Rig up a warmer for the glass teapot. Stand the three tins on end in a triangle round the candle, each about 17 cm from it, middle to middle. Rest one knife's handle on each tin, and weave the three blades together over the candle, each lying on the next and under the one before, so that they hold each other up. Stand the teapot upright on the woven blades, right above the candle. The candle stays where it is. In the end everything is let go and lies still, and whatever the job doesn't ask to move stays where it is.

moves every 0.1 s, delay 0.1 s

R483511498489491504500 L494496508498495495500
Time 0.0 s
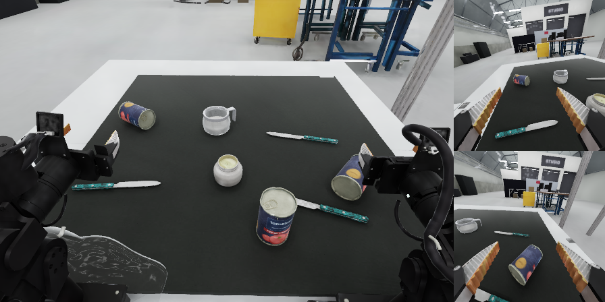C541 R581575340511510599599493490090 L433571347506502600599511494091

R466521496477481507500 L489493517497490490500
R448513491469473507500 L487500527490486486500
R437498486468469505500 L489495533490483484500
R434491480469471501500 L489490539489479483500
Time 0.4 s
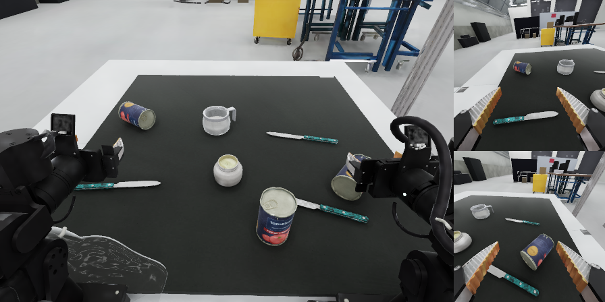C541 R572580339494532595600498507090 L432581351499522598600505500091

R438496476467474496500 L488492544487474483500
R443509469466477490500 L488498547484468485500
R449518465465479485500 L488506547480464488500
R454527459469479481500 L489509550480460492500
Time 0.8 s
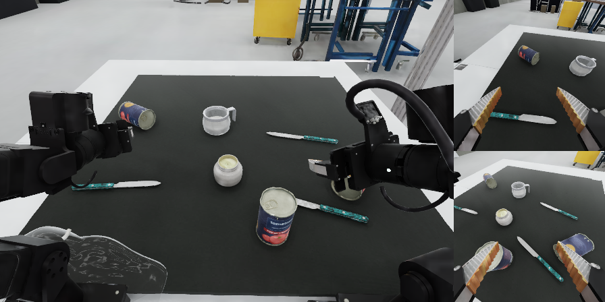C541 R547577332464560571590502544090 L431585365483547587597495522091

R459530457473480480500 L489512550481458496500
R470526466481484484500 L491511553487458501500
R477517477489489489500 L492514552490460506500
R489505491495496494500 L492520553494463510500
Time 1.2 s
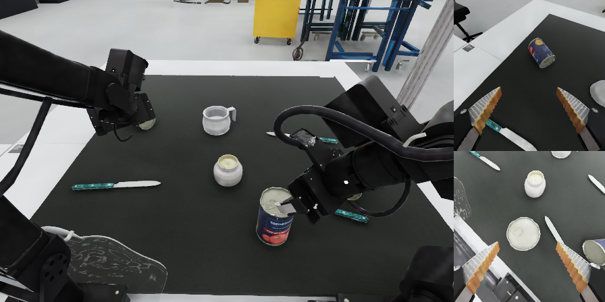C541 R532588320463584539574502567090 L431589387458563565583498555091

R495496498 L492522554497467513500
R499491502 L491520556502472513500
R501492502 L490516557505476513500
R501493501 L493513550508482509500
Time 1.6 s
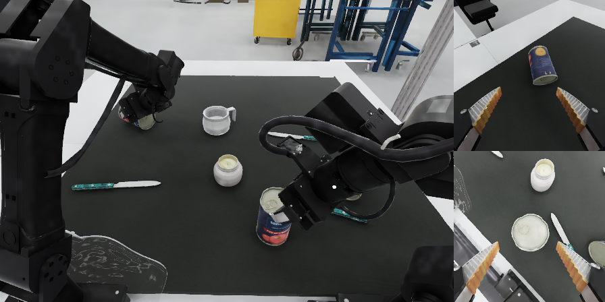C541 R529589318465587535572501570090 L432598411437560549564503577091

R501493501 L495513545509487507500
R501495500 L495510521505491506500
R502498499 L494506506502494505500
R502501499 L492502495499495505500
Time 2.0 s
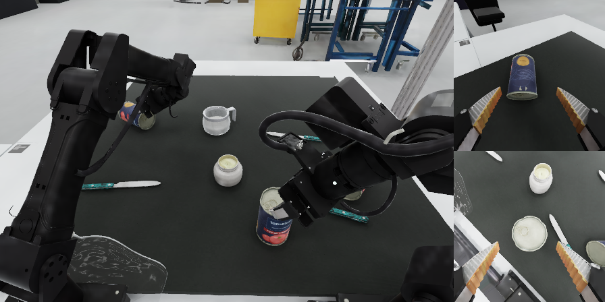C541 R529588319465586536573501569090 L434602427431554549556497583090

L493499495499496505500
L494500495498496505500
L494500495498497504500
L495501496498497504500
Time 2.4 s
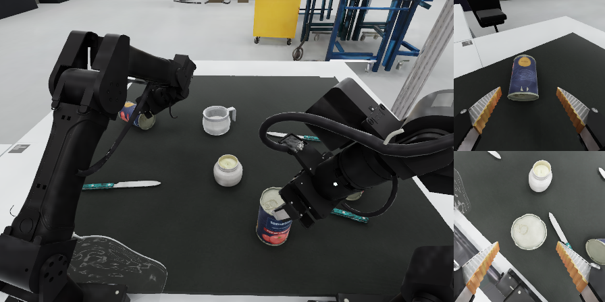C541 R530588318466587536573500568090 L433602426429552548555497584090

L496504497498498503500
L498504498
L499503499
hold
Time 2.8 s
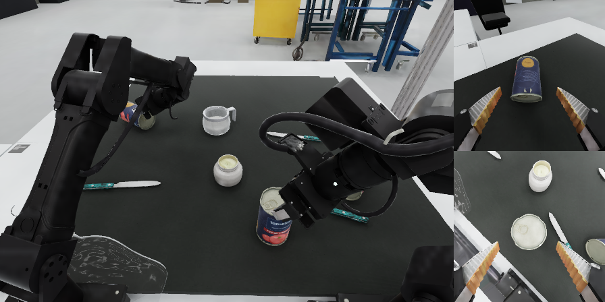C541 R530588318466587536573500568090 L432602425427551545553500585090

hold
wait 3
R490515512503499503500 L494521506499504499500
R481532523506499505500 L488543511498507498500
R481548522504499504500 L477550516499506498500
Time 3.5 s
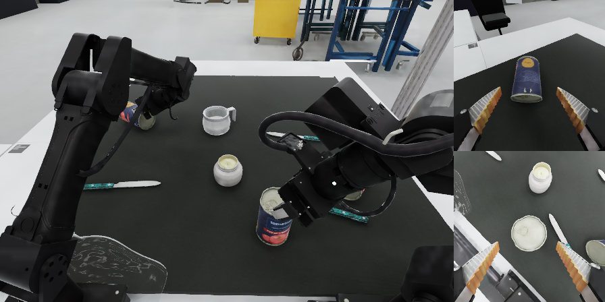C541 R529589319465586537573501568090 L431603426427550546553500585090

R486557516501499501500 L468550519499503499500
R489539512502499502500 L472533518
R490521511504500504500 L481516515502501499500
R492508509504499504500 L495503513503503498500
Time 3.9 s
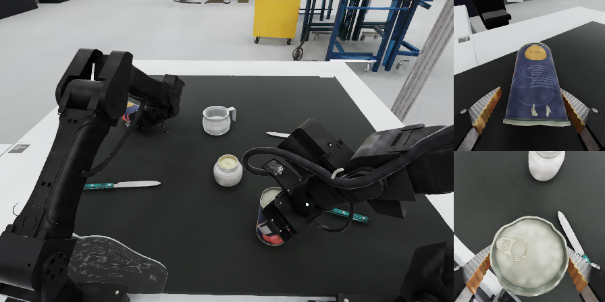C541 R526606322468588534573500568090 L421618428426551543552503585090

R497506505502499502500 L502498511503503498500
R500507502 L503499509502503498500
R502507500 L503500508501503498500
R502506499 L502501507501503498500
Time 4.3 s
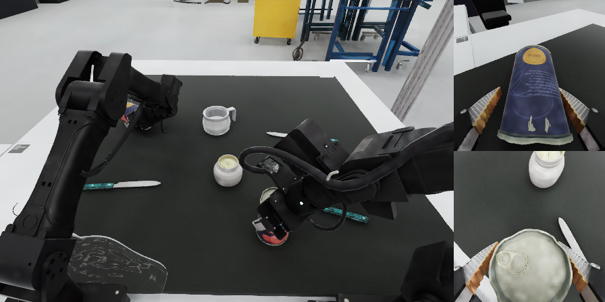C541 R524606324466587536573500568090 L420618429425550544552501586090

R503506499 L502502505500503498500
R503506499500500500460 L502503504500503498460
R503505498500500500460 L501503503500502499460
R501503499500499500460 L500503502500501499460
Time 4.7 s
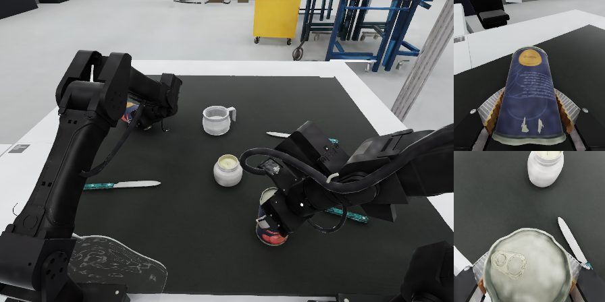C541 R524607325466586537573500568071 L420618431427550546553500585071

R501503499500499500460 L500502501500501499460
R501503498500499500460 L500502500500500499460
R501503498500500500460 L500502500500500499460
R501503498 L500502499
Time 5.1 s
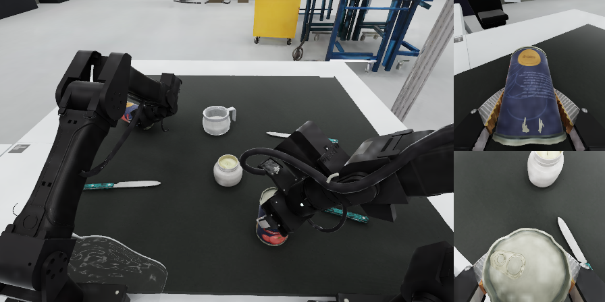C541 R524607325466586537573500568071 L421618431427551546554500584071

R501503499 L500502499
R501503498 L500502499
R501503498 L500502499
R501503498 L500502499
R501503498 L500502499
R501503498 L500502499
R501503498 L500502499
R501503498
R501503498 L499502499
R501503498 L499502499
R501503498
R501503498
R501503498
R501503498
R501503498
R501503498
R501503498
R501503498
R501503498
R501503498
R501503498
R501503498
R501503498
R492470508506500506490 L501458502506499498490
R483437517512501513490 L502416506512499496490
R476422521513504515490 L509411490507501485490
R468411526515507517490 L517407475503502475490
R444427523512505517490 L527400461502500466490
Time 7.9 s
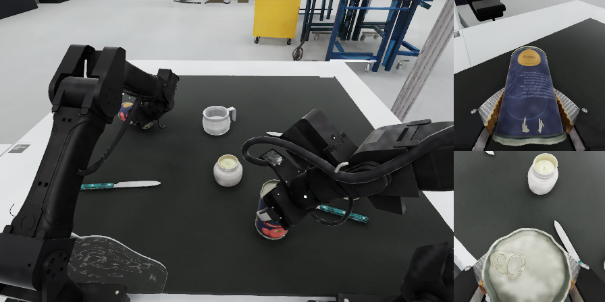C541 R522598326463584540574500568071 L422616428434561545555499583071

R427449515509502515490 L533397454501498459490
R438485507504500510490 L540402450501495455490
R456506507503502508490 L545411445499493453490
R476506511505504509490 L551430441494491453490
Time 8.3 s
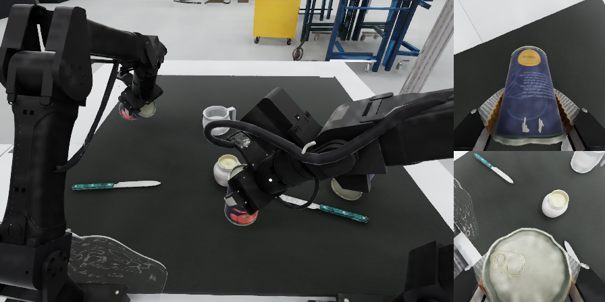C541 R507593327459582540571502570071 L432599414465586537549484585071

R484505512506504509490 L557443437491490453490
R486499511506504509490 L560455439489488453490
R485493512506504509490 L561462441488487452490
R485488511506503508490 L557473451489486454490
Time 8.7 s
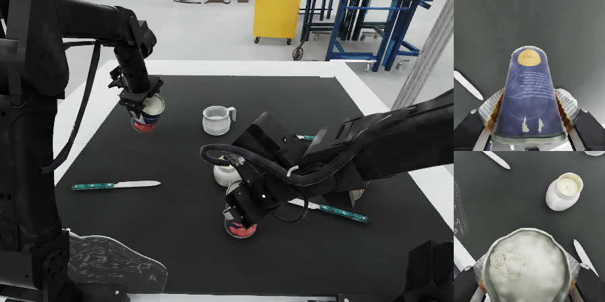C541 R507602326461584538572501570071 L447593396504598519529481594071

R488489509505503507490 L553481461491486456490
R492492507504503505490 L544496468491487464490
R494495505503503504490 L537506475492489470490
R495496504502502503490 L528504490498493479490
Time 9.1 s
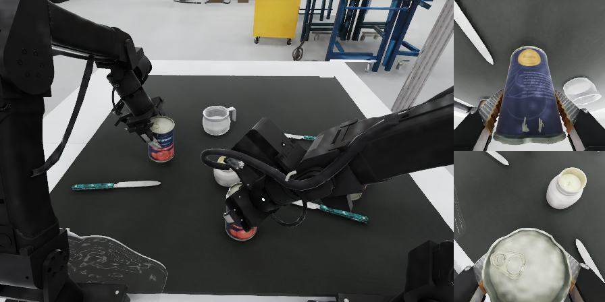C541 R507605326462584538572501569071 L459603378537593498507499600071

R496496504502502502490 L520502501503497486490
R497497503502502502490 L516494510506499490490
R499499502501502501490 L513492511506501492490
R501502500500502500490 L510493507504501495490
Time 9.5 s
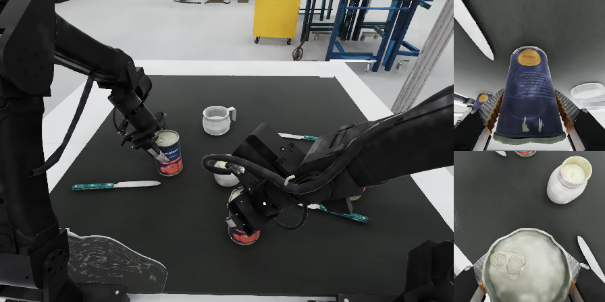C541 R509607325464586537572501569071 L462608375547588497502502600071

R504505498499502498490 L508495504503502497490
R503505498 L506496502502502498490
R503505498 L505498500
R504505498 L505500500501502499490
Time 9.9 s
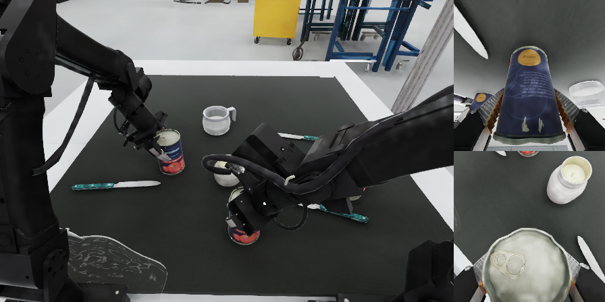C541 R509607325464586537572501569071 L463609376550587498502501600071

R503505498 L505502499
R504505498 L505502499
R503505498 L505502499
R504505498 L505502498
R503505498 L505502498
R503505498 L505502498
R503505498 L505502498
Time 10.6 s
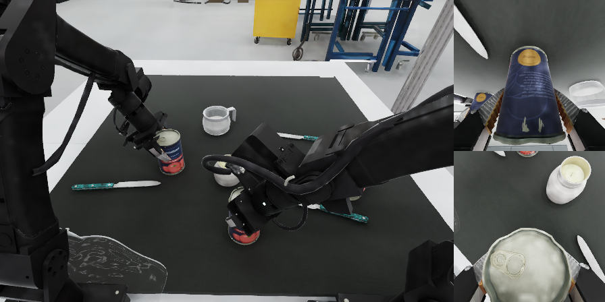C541 R509607325464586537573501569071 L463609376550587498501501600071

R503505498 L505502498
R503505498 L505502498
R502502499499500499521 L503501499500501500520
R500500500500500500521 L501500500500500500520
R500500500500500500519 L501500500500500500518
R499498500 L501495500
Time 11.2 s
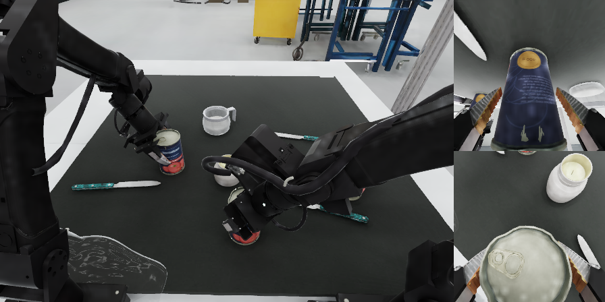C541 R509607325465586537573500569090 L463610376550587498501501600089

R504488497500501500500 L500478500502502500500
R509479494499501499500 L499464498502504500500
R512468493499502499500 L496453497502504500500
R511458494500503499500 L494444498503504500500
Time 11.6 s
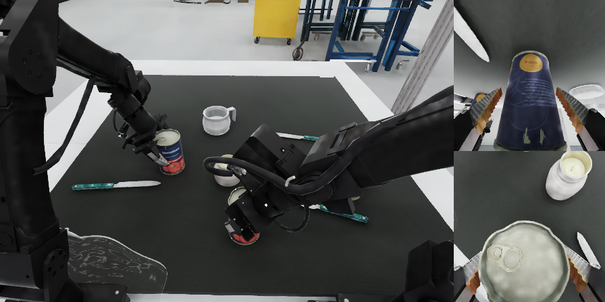C541 R511606324466587536573500568090 L462610375550587497500503600089

R511453496501505500500 L490439497505505501500
R515453496501507499500 L487436495507506501500
R526453500502514499500 L475440495510506504500
R534451505502521499500 L462447494511506507500
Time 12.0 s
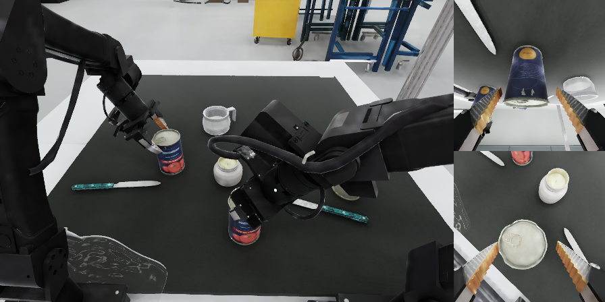C541 R513595323467586538576500565090 L458599377550587498500502600089

R545447514504531501500 L447469486510505510460
R553446520506538503500 L437488479508505511460
R567462524507544502500 L433506468505505511471
R575477524507547501500 L433517463504506511492
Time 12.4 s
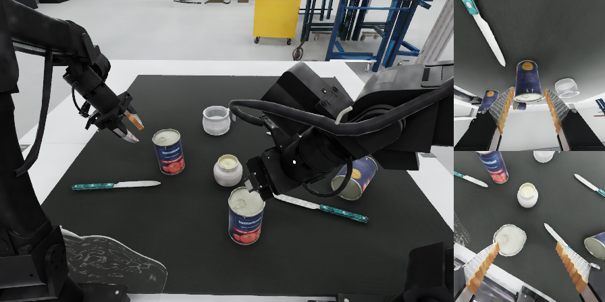C541 R523581328478584550591500541090 L441596374546589504497497600048

R578492528509550502500 L439521459501506508500
R577500532512551504500 L444522458500505506500
R577518531511551501500 L454513466501504505500
R574526532512551500500 L462508473501503504500
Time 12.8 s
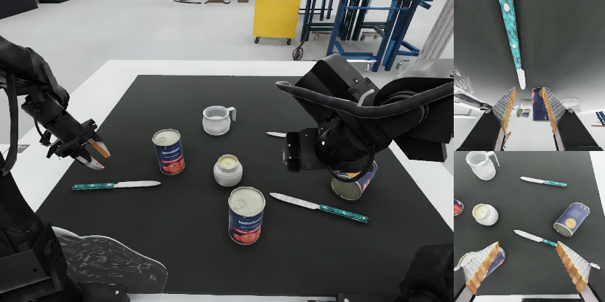C541 R546582337506580560600499492090 L421607359544590500492504600043

R567531529512548499500 L478500487502505504500
R562534525512545498500 L490496494502506504500
R547524521512535498500 L498495497502507504500
R535515519512527498500 L500495497501507504500
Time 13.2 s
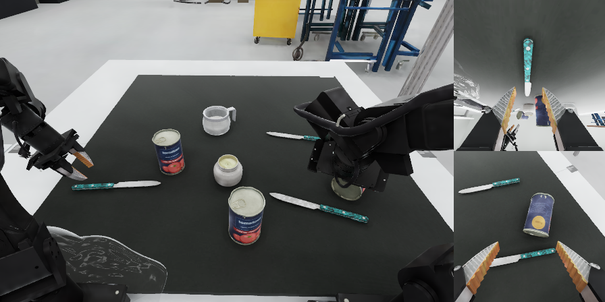C541 R567596344538577552584495446090 L414609355544590503489502599043

R519501515511516499500 L501495497500506504500
R511495510509509499500 L500494497500506504500
R506492505507505499500 L500494497500505503500
R506493502504504499500 L500493498501504502500
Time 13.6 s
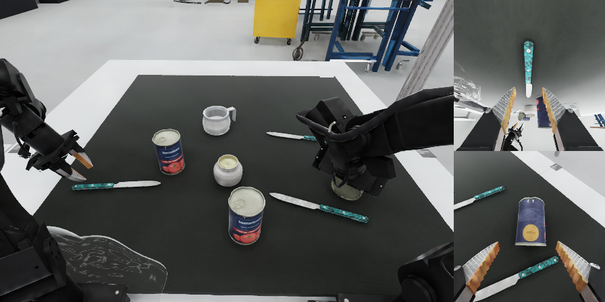C541 R573600348546573551575499434090 L413610355542591502492502600043

R506494500503503499500 L501493499
R506494500502503498500 L502493499
R505495500 L502493500
R504496500 L502494501
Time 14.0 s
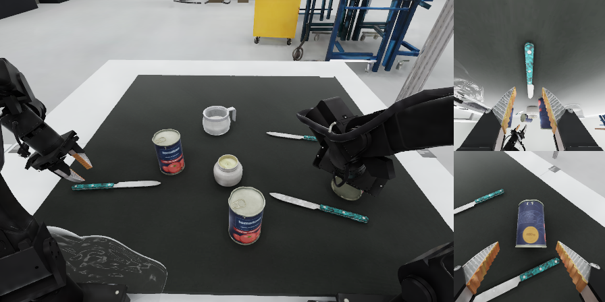C541 R573599348547572551573500432090 L413609354541591500494502600043

R502497500 L501496501
R501497500 L500498502
R500498500 L500499502
R500498500 L499499502
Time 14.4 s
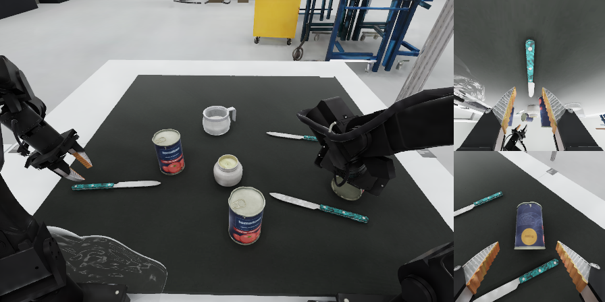C541 R574599348549571551572500431090 L413608354541591500495502600043

R500498500 L499499502
R499498500 L499499502
R499498501 L500499502
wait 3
R499513515502496502500
R500527530505492504500
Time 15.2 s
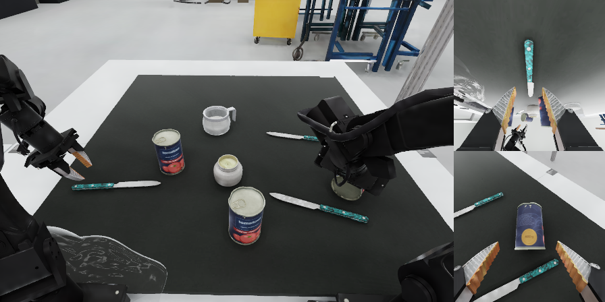C541 R574598348549571552572501431090 L413608354541591501495502600043

R511545527502494502500
R518558518498496500500
R515545513498498499500
R510530512500498500500
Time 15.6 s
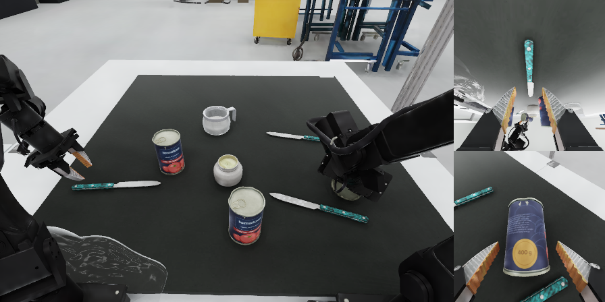C541 R581611352550571549571498429090 L413608354541591501495502600043

R501515511503497501500
R498510506502496501500
R496510501500496501500
R497511498498496501500
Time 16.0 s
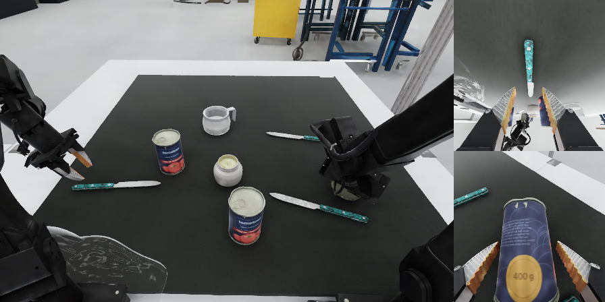C541 R583614356551570551570501429090 L413608354541591501495502600043

R497512497497496501500
R497512496497496500500
R498510496497497500460
R498506498498498500460
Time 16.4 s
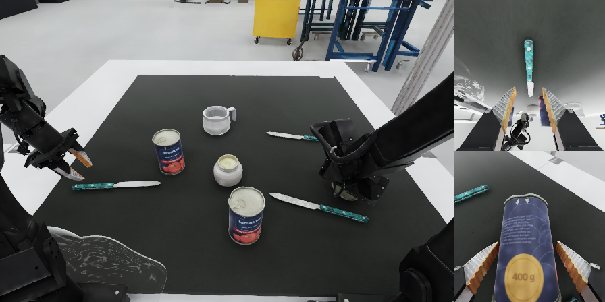C541 R583616355550570551572500430081 L413608354541591501495502600043

R498502500499499501460
R499502500499499500460
R499502500499500500460
R499502499499500501460
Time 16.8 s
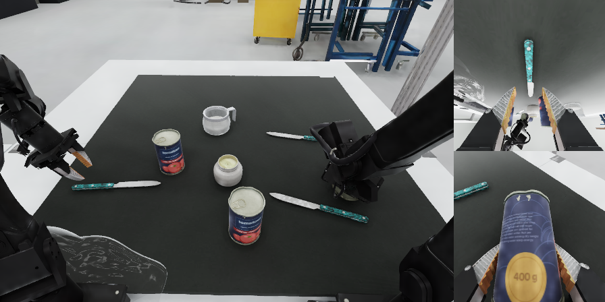C541 R583616355549570551572499431071 L413608354541591501495502600043

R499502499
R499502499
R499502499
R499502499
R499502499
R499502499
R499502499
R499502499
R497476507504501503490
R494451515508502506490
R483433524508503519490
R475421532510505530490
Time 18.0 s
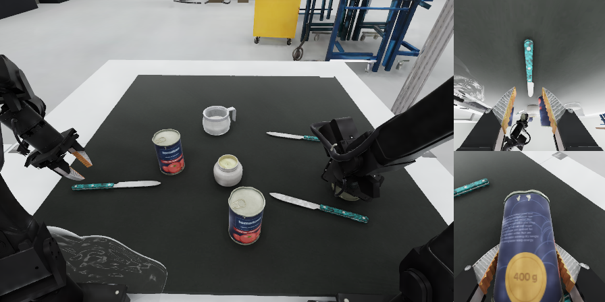C541 R581614355545574549573500432071 L413608354541591501495501600043

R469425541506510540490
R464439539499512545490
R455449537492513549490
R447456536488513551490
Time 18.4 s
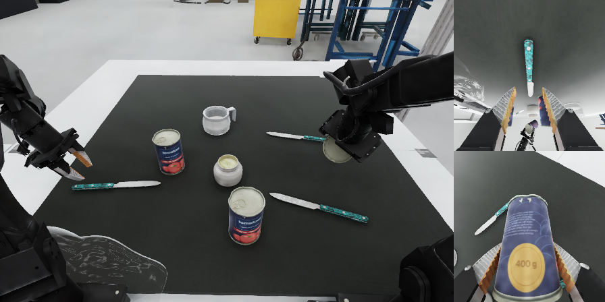C541 R573594369520585550562529427060 L413608354541591501495501600043

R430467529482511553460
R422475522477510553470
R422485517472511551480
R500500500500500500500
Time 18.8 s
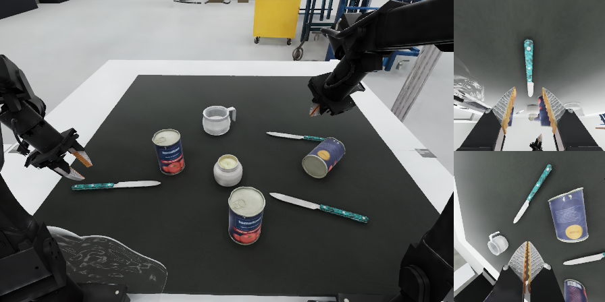C541 R555583387481590540535545418001 L413608354541591501495501600043

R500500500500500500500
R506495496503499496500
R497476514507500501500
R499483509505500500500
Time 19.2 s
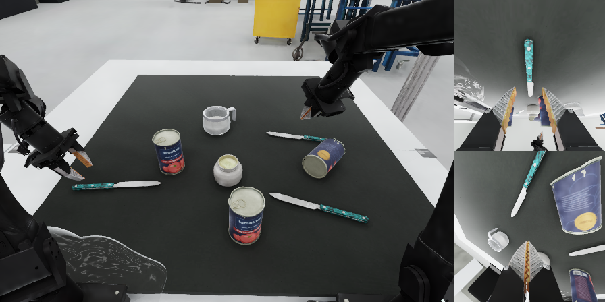C541 R553586386475591534532541415000 L413608354541591501495501600043

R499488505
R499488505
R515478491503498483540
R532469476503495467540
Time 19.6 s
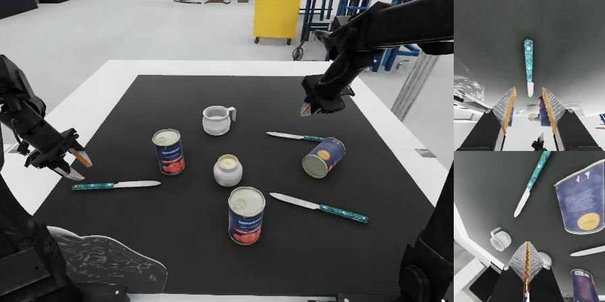C541 R553585387476590536532542415007 L413608354541591501495501600043

R536470469504491455540
R533469467505488450540
R524494470504487452540
R520523471501488455525
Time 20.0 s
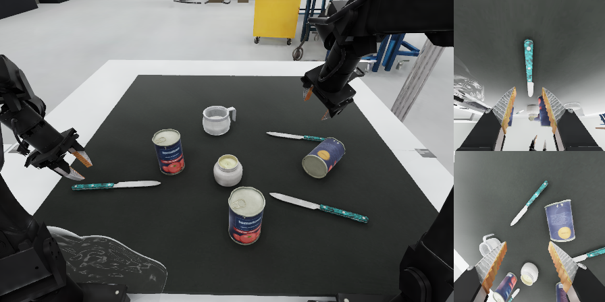C541 R558578382504591541553533422074 L413608354541591501495501600043

R518544471496490464509
R515545476496492472500
R512523490501495482500
R509508498503498488500
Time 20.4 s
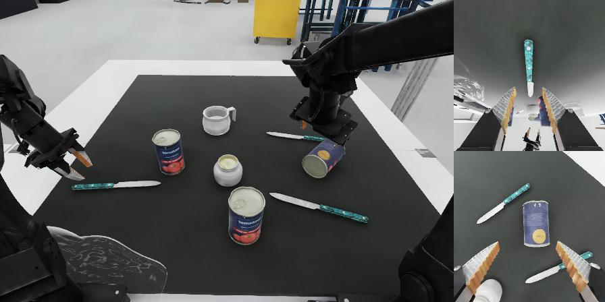C541 R560593371528589535569507428090 L413608354541591501495501600043

R507498503504499492500
R506498501503500494500
R505500499501499494500
R505500498501499495500
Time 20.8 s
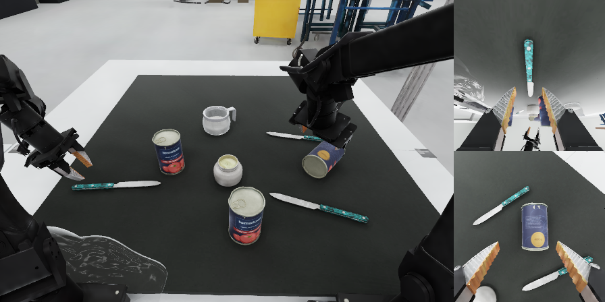C541 R561594372532587538570506429090 L413608354541591501495501600043

R504500497500499496500
R503500497
R502498499
R501498499
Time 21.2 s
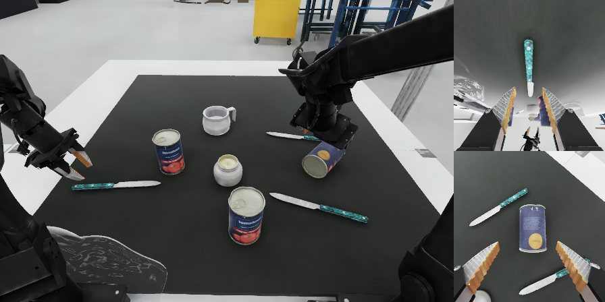C541 R562594371535586538571503430090 L413608354541591501495501600043

hold
hold
hold
hold
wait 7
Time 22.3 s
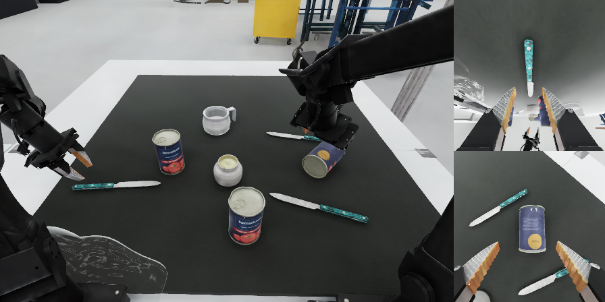C541 R562594371535585539571503430090 L413608354541591501495501600043

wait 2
R503520511501500501500
R506540523503499502500
R510554523502499502500
R513563519499499501500
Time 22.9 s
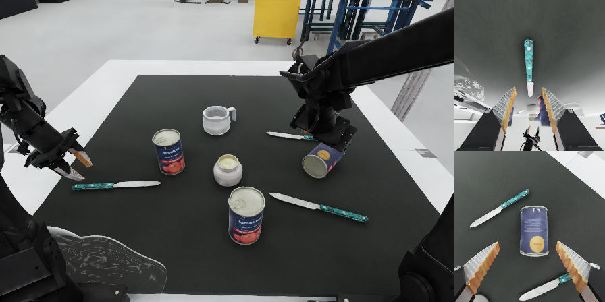C541 R563598373534585541571505430090 L413608354541591501495501600043

R510548514499499500500
R505530513500499500500
R501516512
R501512508
